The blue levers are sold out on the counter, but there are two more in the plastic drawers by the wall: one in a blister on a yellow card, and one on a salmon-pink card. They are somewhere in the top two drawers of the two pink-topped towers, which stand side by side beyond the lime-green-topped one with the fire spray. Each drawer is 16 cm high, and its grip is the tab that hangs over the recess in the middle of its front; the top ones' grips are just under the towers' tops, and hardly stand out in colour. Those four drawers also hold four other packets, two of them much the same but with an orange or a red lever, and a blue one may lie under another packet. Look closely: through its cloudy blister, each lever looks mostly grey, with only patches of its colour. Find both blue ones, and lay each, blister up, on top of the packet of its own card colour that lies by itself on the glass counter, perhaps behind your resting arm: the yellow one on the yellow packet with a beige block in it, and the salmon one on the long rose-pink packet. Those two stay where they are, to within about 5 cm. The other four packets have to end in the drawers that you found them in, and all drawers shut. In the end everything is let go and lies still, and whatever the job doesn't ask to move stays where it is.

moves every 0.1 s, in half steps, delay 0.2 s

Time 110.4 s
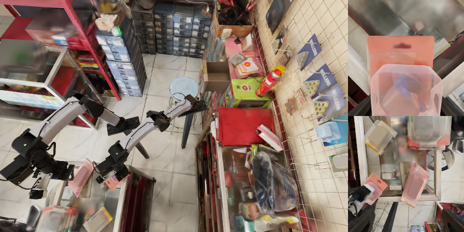C565 R375698266496594465400499507092 L418754277475593473430502572085

L502504504
L502504504
hold
hold
L503482501
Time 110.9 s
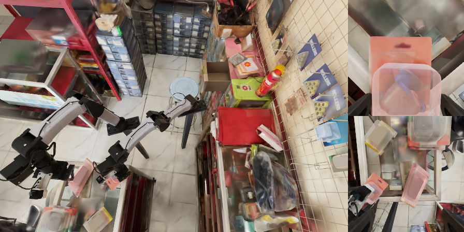C565 R375698266496594465400499507092 L418755277476593474430502572091

L505468504
L510446511
L514424513
L528402510497496504500
L543396509497494504500
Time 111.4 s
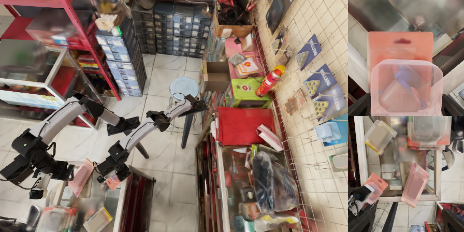C565 R375698266496594465400499507092 L419754278477594475430502572091

L571410501498490501500
L593424487498484501500
L615448464497478504500
L618462445494474506500
L627472440490472507500
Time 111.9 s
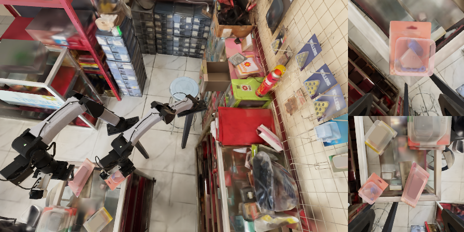C565 R375698266496594465400499507092 L431739282479595475427502569091

L628474439489470508500
L637474448489468508500
L638466449485468510500
L641466459484466508500
L643468467486466507500
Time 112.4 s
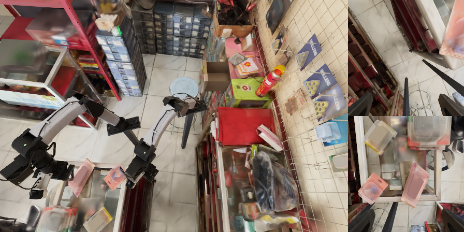C565 R375698266496594465400499507092 L461737274486595473414502552091

L643470479486466507500
L645474487487466505500
L647476499487466505500
L645474505487466505500
R508508502500504500500 L644474516488464502500
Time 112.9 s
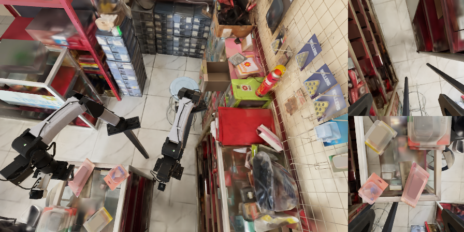C565 R375698266496594465400499507092 L493734273492594468404502529091

R518514504502508499500 L642474524488464502500
R537530510502516499500 L638478538488464502500
R550534514501524502500 L638480547489462501500
R566534517500532504500 L632478557489460501500
R566532517497538506500 L628478563488460499500
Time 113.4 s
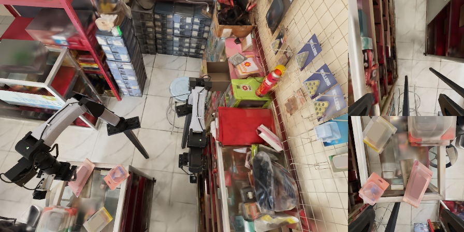C565 R378704266498595468401501511092 L523732281501593465400502503091

R561536517495544507500 L620480577490460498500
R559542517495548507500 L617482585490458498500
R555540514496548509500 L611484595492456498500
R554540512496548509500 L605486605495456498500
R550540514495548507500 L599488610497454499500
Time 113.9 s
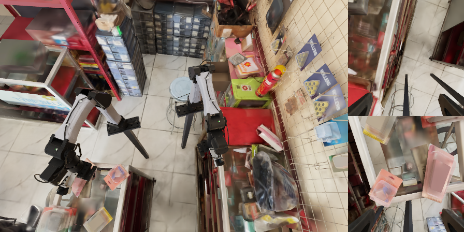C565 R394715271494596473404501528092 L549729299512592463404502473091

R550540517495550507500 L595492620500452500500
R550540517495550507500 L588496628504452503500
R549538515493548508500 L582500633507452505500
R544536515493546508500 L574502635508452507500
R538532516495544507500 L565506635509454509500
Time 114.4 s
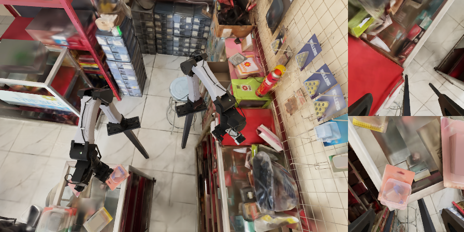C565 R407726274487597478412499548092 L572726322527591468421502439091

R530526514495538507500 L554508637510456511500
R523524513496534509500 L547508636508456511500
R515524515498528510500 L535506635507458512500
R509522513500524509500 L526504635504458512500
R500518513500516509500 L512502634504458512500
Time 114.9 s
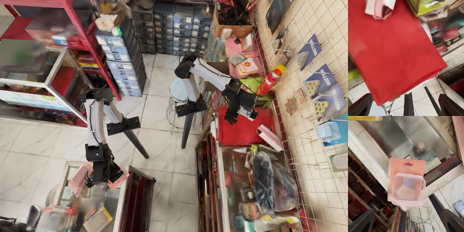C565 R417732276483596479423500564092 L588726351534593484451503413091

R495514512503512510500 L503498634502458512500
R490512512503508510500 L490496632501458511500
R490508512503504510500 L483494631499458512500
R490508512503502510500 L479492627498458510500
R491508514506502511500 L477490628498456508500
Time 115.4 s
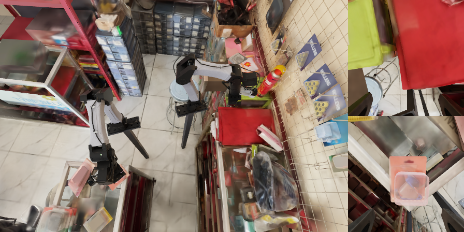C565 R419734276482596480428502570092 L591727382531595500488503401091

R492508511505502509500 L476490630497454506500
R495504507503502505500 L475494633495454507500
R495504507 L478496638495454507500
R498502505 L480496642496454505500
L492498647496458502500
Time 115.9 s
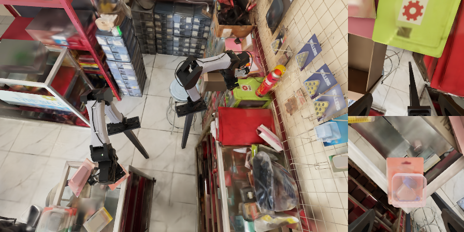C565 R418734276478596480429499571092 L585727411525596511528503404091

L503500650497462499500
L529506650497474499500
L552508649499482498500
L577512638502494495500
L588514628502500495500
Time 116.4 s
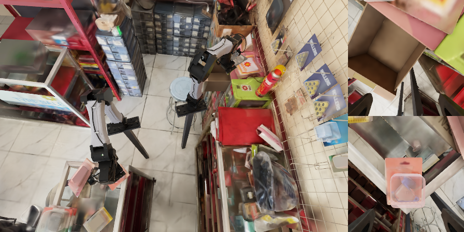C565 R417734277478596481429498571092 L583728440517597515558503418091

L589514609502504495500
L587516596500506496500
L569518574499508498500
L558520558496508500500
L541522539493508504500
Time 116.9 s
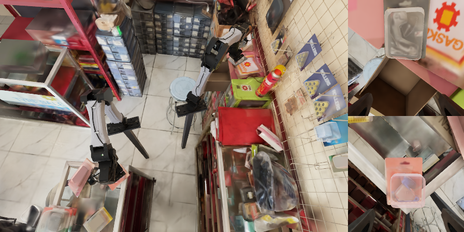C565 R417734277478596481429498571092 L600729465519596519560504420091

L536522530493508504500
L525524518491508505500
L522524511491508505500
L514524504491506505500
L508524498491506505500
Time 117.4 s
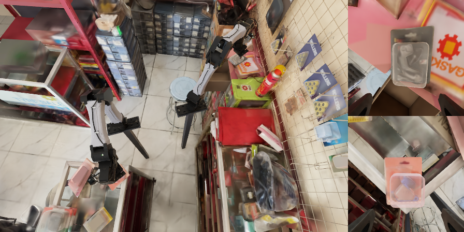C565 R417735277478596481429498571092 L608729474521596520559504420091

L504524495491506505500
L505524497493506504500
L506522499493506504500
L506524499493506504500
L505520497494506501500
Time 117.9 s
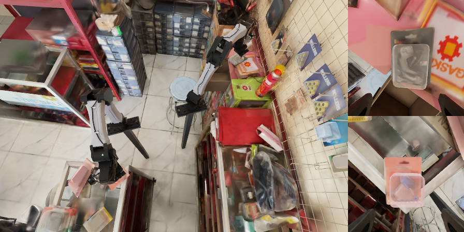C565 R417735277478596481429498571092 L608730474520596519559504419091

L502514495496504500500
L503502496
hold
hold
hold
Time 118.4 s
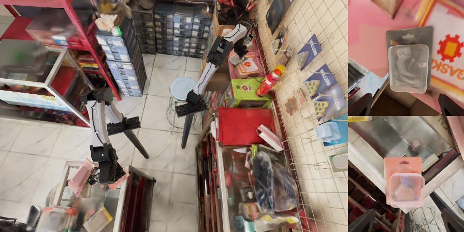C565 R417735277478596481429498571092 L609732474520597516557502418091

R500526496 L514512506500498500495
R501552493 L529526512500498500495
R501550493 L527524513500498500495
R501558488 L523530510
R503552480493498499500 L521526505
R503554480493498499500 L521524509
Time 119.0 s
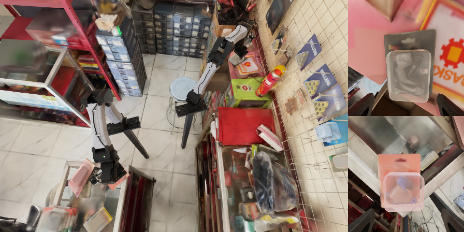C565 R417740279477596484429495571092 L611736475519597514556501417086

R502542483495498498500 L518522509504496498500
R501534481493498499500 L514528509504494498500
R501530481493498499500 L511528508504494498500
R501532486 L510528506504494498500
R501532488 L510526506504494498500
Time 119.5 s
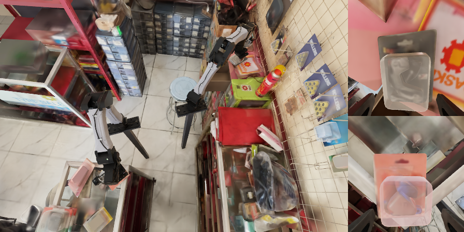C565 R417747278478596483430496571092 L612740475518597514556501417085

R501530488 L511524508504494498500
R500528491 L509524509504494498500
R500528491 L508526507504494498500
R500526491 L507528505502494499500
R500520491 L507522505502494499500
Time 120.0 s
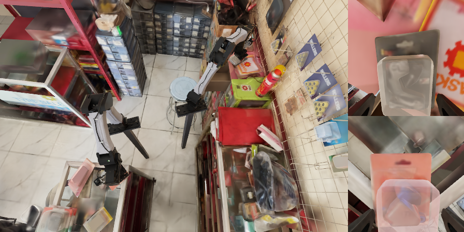C565 R418751277478596483430496571092 L613742475519597514556501417085

R500516491 L508516507504494498500
R499512494 L507514505504494498500
R499512494 L506514506504494498500
R500512496 L505512504502494499500
R500510496 L507510505504494498500
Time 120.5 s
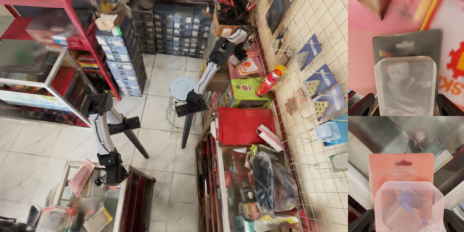C565 R418753277478596482430497571092 L613744475519597514556501417085

R499510498 L505508504
R498506496 L504506503
hold
L500496504
L499496503
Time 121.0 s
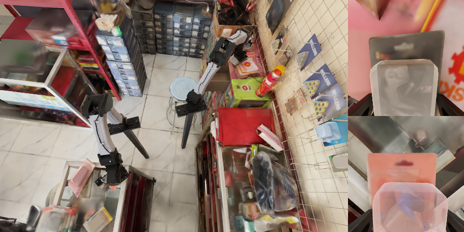C565 R418754276478596482429497570092 L614746475519597514557501418085

hold
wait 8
R502498499499500498495 L498496501500500500495
R503498501499500498495 L497496499500500500495
R503498501499500498490 L498496501500500500490
R503498501500500500490 L497496499500500500490
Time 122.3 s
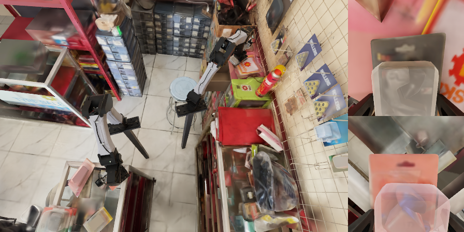C565 R418754276478596481429497570089 L614746476519597515558501418082

R500498500500500500490 L497484499500500500490
R500498500498502501490 L498472501500500500490
R499468498498502501490 L500460500500500500490
R499438498498500501490 L502448504502500499490
R497414499498500501490 L500454500500500500490
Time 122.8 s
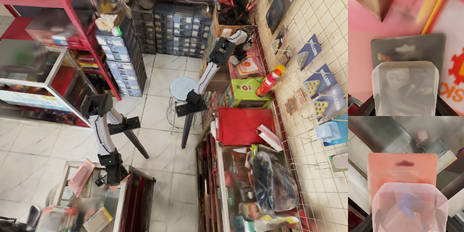C565 R418754276478596481428498570074 L614745476519597515558501418070

R480396497496498500490 L495472496498500501495
R462394502496494500495 L494488494496500502495
R454410511500492500495 L494496494496500502495
R435436518503486501495 L496496497498500501505
R426454519503480501505 L500494500
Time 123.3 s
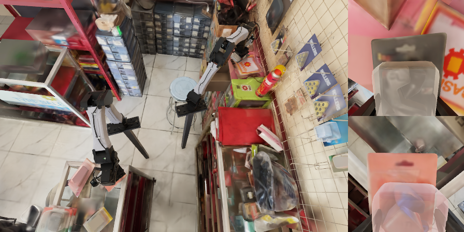C565 R415743275479595479428499569072 L614738476520597516558502419069

R422464519503476501500 L500494500
R420470515501472502500 L501494502
R422476514498468501500 L501496502
R425480512498468501500
R424482511496468500500
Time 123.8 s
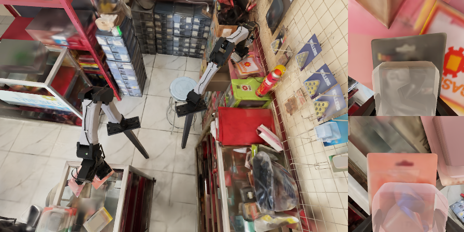C565 R399738279480596480424497565073 L614738476520597516558502419069

R427482507496468500500
R429482503494468501500
R452482494492474502500
R459480486492476502500
R460480480490478503500
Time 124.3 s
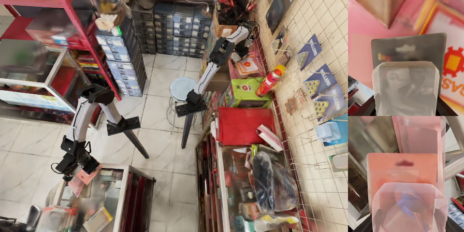C565 R383738284483597481417496555073 L614737476520597516558502419069

R453480480490482503500
R455480479490484503500
R463478477490486503500
R466478475488488504500
R469478476488490504500
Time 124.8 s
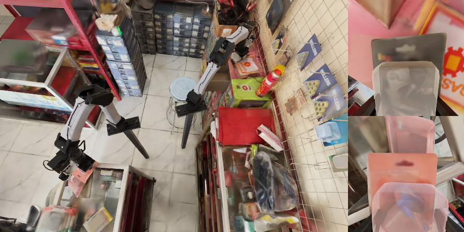C565 R377738286486597480412497547073 L614737476520597516558502419069

R467478477488492504500
R467478477490492503500
R469478476490494503500
R476478476490496503500
R482478478490496503500
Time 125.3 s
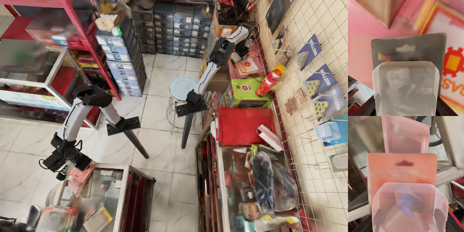C565 R373738286487597479410497543073 L614737476520597516558502419069

R484478479490498503500
R484478479490498503500
R484478479490498503500
R484478479490498503500
R488482481492500502500
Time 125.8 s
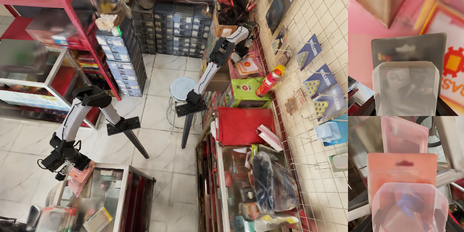C565 R372738285488597479409497542073 L614738476520597516558502419069

R493492488
R496498493
hold
hold
hold
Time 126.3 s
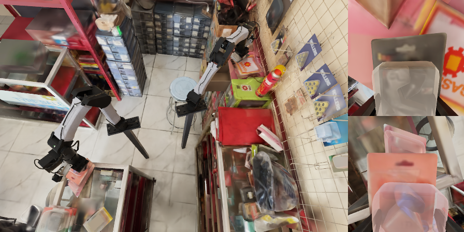C565 R371736283487596475409498541073 L614738476520597516558502419069

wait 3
R497500486 L473500487500508500500
R492502472499504503500 L446498474500514500500
R491502462 L425494461500522500500
R492504459501508502500 L420462468507524492500
R493504456501508502500 L425440478512526485500
R494504458501510502500 L431446476512528485500
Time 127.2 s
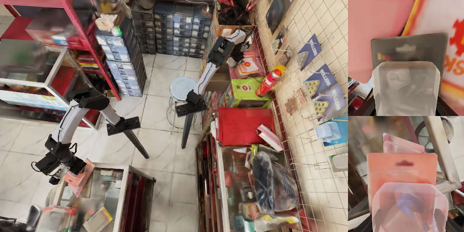C565 R369735279487596474409499542073 L605744470513599508554500416069

R498510474501508502500 L432458470510530485500
R501514488503508501500 L432468466508532489500
R504518498504506503500 L431472464508530489500
R503524501504504503500 L431470464509532486500
R505528502 L428472459508534485500
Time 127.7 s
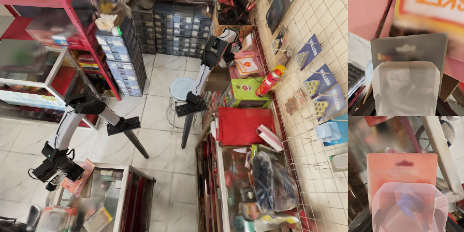C565 R367736273487595473410500544073 L588740464516598507542500409069

R507534505505504502500 L434474460508536485500
R510542511507504501500 L453482462508542480500
R512548514509502500500 L470492464507550476500
R512542514509502500500 L491502466506554472500
R511532512509502500500 L506504469506556469500
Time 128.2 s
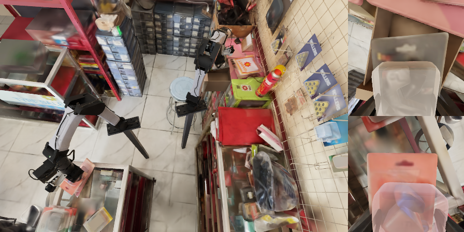C565 R366738271485595471411500545073 L573738457521598504526499404069

R511526512507502501500 L519520485507542474500
R512524514507502501500 L525534500507528478500
R513524516509502500500 L523554506506516486500
R513522516509502500500 L519572506502510492500
R512518514509502500500 L515582499500506496500
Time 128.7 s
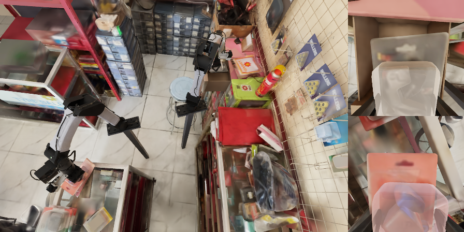C565 R366740271485595471411500545073 L573743455531595500503499400069

R506512511506502499500 L514580497501506497500
R502508508 L511578499504504498500
R501504506 L512578496504504500500
R500502504 L510580497505504502500
L508582498505502504500
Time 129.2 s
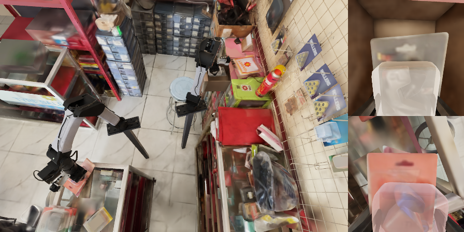C565 R368742272485596474411499545073 L574758457531595499502498400069

L506582499505500504500
L505576497505500504500
L503556494
L502546495504498503500
L502540495
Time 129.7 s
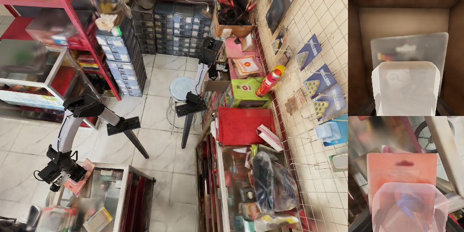C565 R368743272485596475411498545073 L575773457528596499499499400069

L500542491
L500540487499498503500
L498534483
L499524485
L496522484
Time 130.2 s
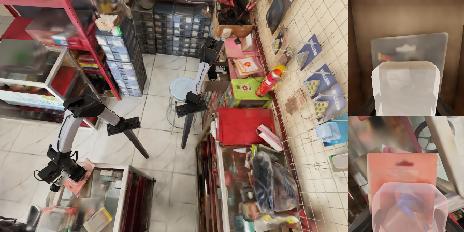C565 R368743272485596475411498545073 L576779458527596501500501400069

L496522484
L495526482
L494530480
L493524479
L493518479
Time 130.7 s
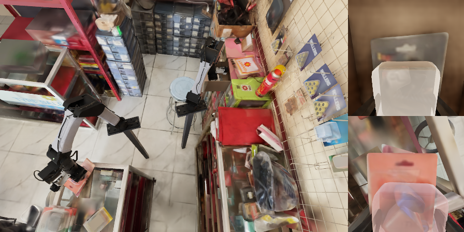C565 R368743273486596475411498545073 L577782459527596502500502400069

L494512480
L494510480
L494510480
L493510479
L495508482
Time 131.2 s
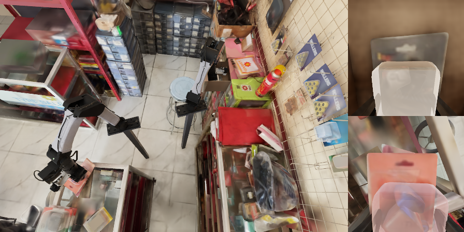C565 R368743273486596475411498545073 L576784458527596502500502400069

L499504489
hold
hold
hold
R499498498499500503520 L500498500501500502516
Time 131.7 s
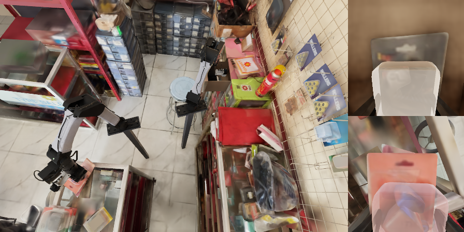C565 R368743273486596475411498545073 L576785456526597501500501400069

R499498498499500503520 L498498501501500502516
R499498498498500501513 L498498501501500502511
hold
R502482504 L497466499501500497500
R503464505 L497434499500500496500
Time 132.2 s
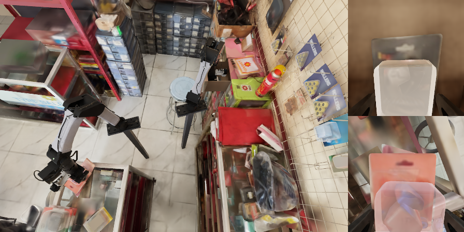C565 R368743273486596475411498545092 L576785456526597501501501400084

R504440507 L496404497501500493500
R506422511 L495382496500502491500
R510406515 L496380493496502488500
R513396520 L495382491492502489500
R515394524 L494382494493502488500
R518398529 L497376495494504485500
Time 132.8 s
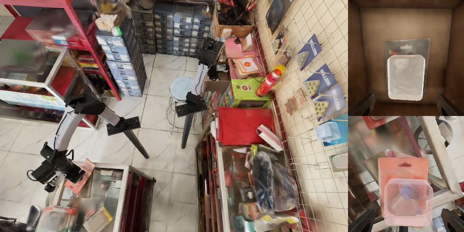C565 R367733272485596474411498545092 L576770456528596503501503400084

R518430529 L497376490494506485500
R517460527 L497378490494506485500
R516484526 L498406488493506488500
R512488519 L470430486495498487500
R508486511 L442448488496492484500
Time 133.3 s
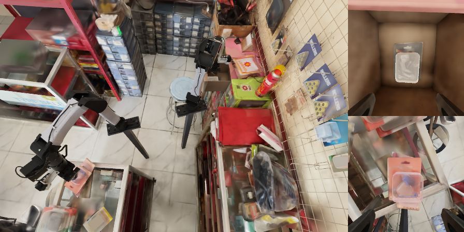C565 R368719273485595474411498545092 L575752457533595503502502400084

R506486508 L434456490498490483500
R505490504 L427468486500488482500
R501496502 L430480483501490481500
L425486483502488478500
R500504500 L426490492506490477500
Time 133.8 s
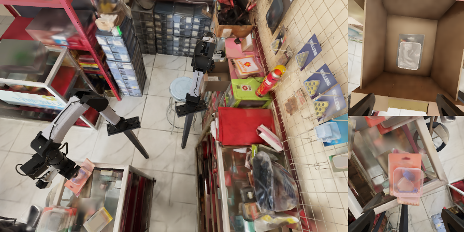C565 R369717275485595474411498545092 L563746457537593505513501401084

R500504500 L429496499509494475500
R500504500 L437498504513498473500
R500504500 L463522506514512470500
R500504500 L488546507514526467500
R500504500 L506558503511532469500
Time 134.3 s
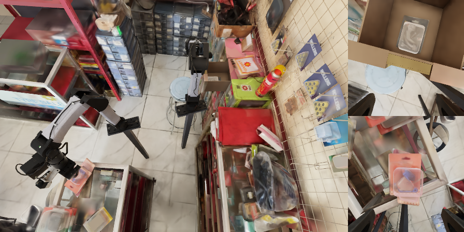C565 R369717275485595474411498545092 L545749455544589509525498403084

R500504500 L514570501511536469500
R500504500 L517568507514536470500
R500504500 L518558509515534472500
R501504502 L533532507514524470500
R501504502 L547502511515514469500
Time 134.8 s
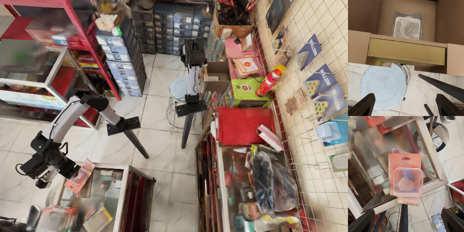C565 R369717275485595474411498545092 L544764454556583501509495401084

R501504502 L558486515513508468500
R501504502 L566486508507504467500
L585488503503504462500
L598490498500500457500
L589488498496498459500
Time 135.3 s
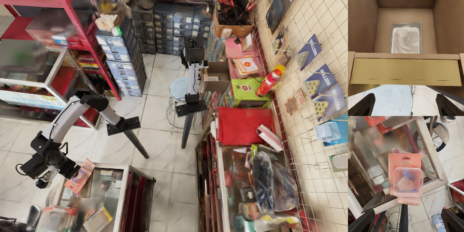C565 R369717275485595474411498545092 L551767456565576502501502400084

L597484499497498456500
L599482504498498454500
L586482504498498458500
L591480506497498456500
L594478507498498454500
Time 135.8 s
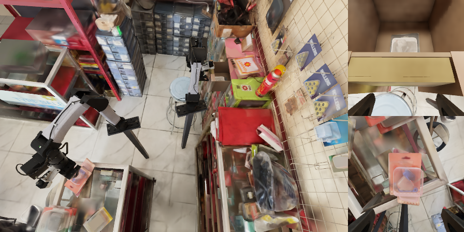C565 R369717276485596474411498545092 L566768455577564502500502400084

L585478507498498458500
L591476509499500455500
L594474511500500453500
L583474511502500456500
L581470512504502460500
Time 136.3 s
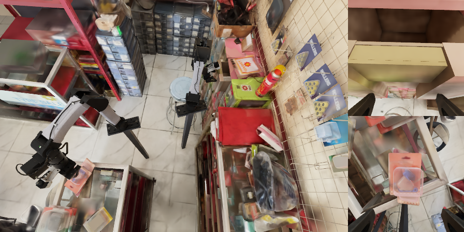C565 R369717276485596474411498545092 L581768454587550502503499400084

L575464514506502460500
L558466515507502467500
L553466510506504469500
L548466509507504471500
L537470505507506476500
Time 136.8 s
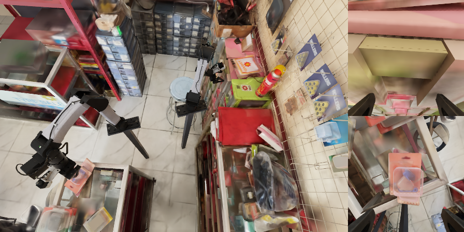C565 R369717276485596474411498545092 L594768455593535503505497400084

L535474502506506481500
L533474503506506486500
L535478502508506489500
L533482503509506491500
L538482503511508492500
